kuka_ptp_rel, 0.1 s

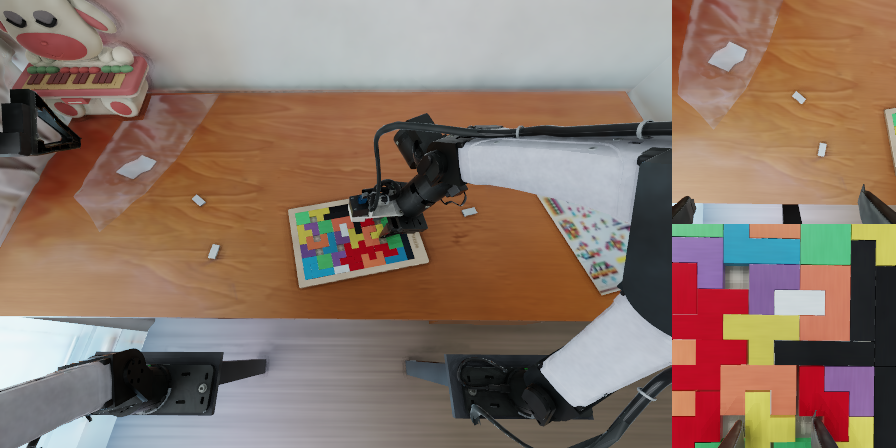R joints 26 111 68 -40 -24 -75, 296 -91 22, -8 42 -90, 98 21 2, 36. L joints 13 78 98 -85 6 11, 274 359 304, 43 0 -90, 3 -100 1, 92. Camera 53 -1 558, 42 1 -91, 1 -100 0

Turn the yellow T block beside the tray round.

R: PTP_REL {A1 -0.05, A2 -0.07, A3 -0.13, A4 0.06, A5 0.02, A6 -0.11}
R: GRIP(35.6)
